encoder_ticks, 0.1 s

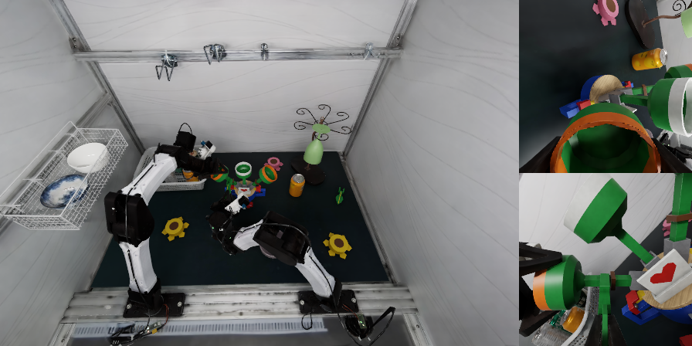R joints 61 126 68 59 66 52, 372 62 157, 100 -7 0, -4 -61 -79, 3. L joints -14 115 108 -55 38 -11, 446 100 204, 22 -68 -70, -28 -73 62, 75. Camera -135 -60 882, 65 -1 -76, -2 -100 0
2744,3485,2823,2721,2799,2638,3,1893,3362,3277,1427,2476,1926,75

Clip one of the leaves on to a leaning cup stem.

2738,3486,2832,2714,2791,2637,0,1892,3363,3277,1415,2479,1930,34
